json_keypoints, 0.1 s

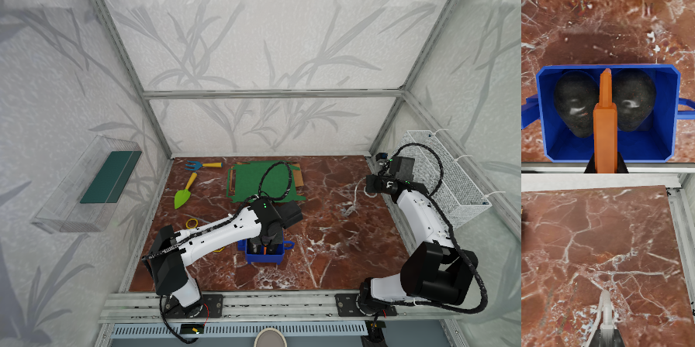R 396 -373 204, 71 0 -71, -3 -100 -2, 9. L 185 48 164, 26 3 -96, -2 -100 -4, 12. Camera -133 63 882, 65 0 -76, -1 -100 -1
{"right": {"points": [311.1, -372.4, 288.9, 396.1, -358.1, 204.3, 395.3, -387.2, 203.6]}, "left": {"points": [152.8, 44.6, 279.7, 184.3, 32.4, 163.5, 184.8, 64.1, 164.6]}}

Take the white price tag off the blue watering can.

{"right": {"points": [334.1, -376.0, 259.8, 417.7, -372.9, 173.1, 415.9, -392.8, 173.0]}, "left": {"points": [152.7, 51.8, 289.7, 187.9, 35.3, 175.8, 190.5, 55.1, 175.4]}}
